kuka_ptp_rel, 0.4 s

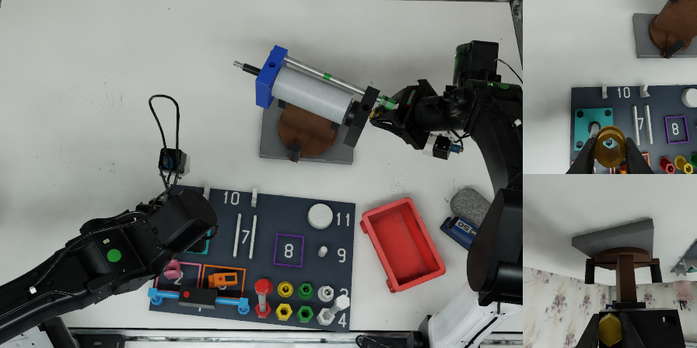R joints -6 107 78 -46 -42 114, 403 -235 123, 28 65 -71, -91 41 1, 17. L joints -55 72 52 -41 -22 -45, 222 89 154, 59 -18 -79, -13 -98 13, 25. Camera -23 -23 990, 34 0 -94, 1 -100 1

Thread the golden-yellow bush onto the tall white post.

R: GRIP(0.0)
L: PTP_REL {A1 -2.37, A2 1.14, A3 -0.97, A4 0.38, A5 -3.68, A6 -0.17}
L: GRIP(0.0)
